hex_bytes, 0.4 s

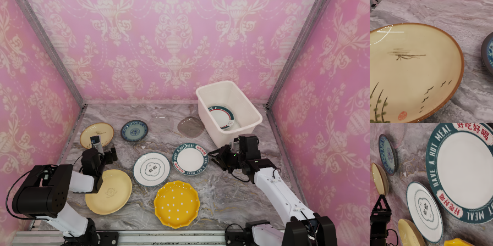R 119 730 401, -66 60 46, 49 80 -35, 29. L -390 816 493, -18 39 90, 98 4 18, 93. Camera 883, 0 78 62, 100 0 0

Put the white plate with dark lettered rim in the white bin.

8219EF9FB8468217C0AF0800800800800800800000
